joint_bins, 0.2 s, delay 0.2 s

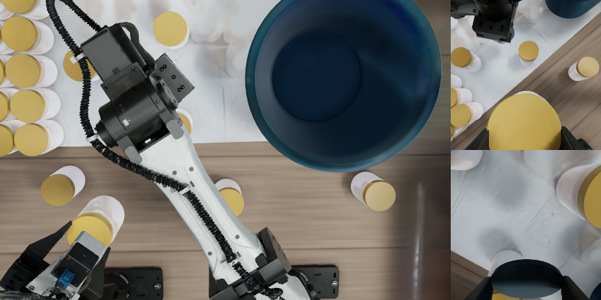R joints 32 136 136 -85 2 -8, 403 67 123, 9 2 -100, 64 -77 4, 55. L joints 10 64 89 -88 26 44, 213 145 310, 47 -35 -81, -63 -77 -3, 54. Camera 431 -17 855, -18 -3 -98, 0 -100 3

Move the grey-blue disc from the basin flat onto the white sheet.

130 131 114 139 126 137 114 128 128 128 128 128 128 115
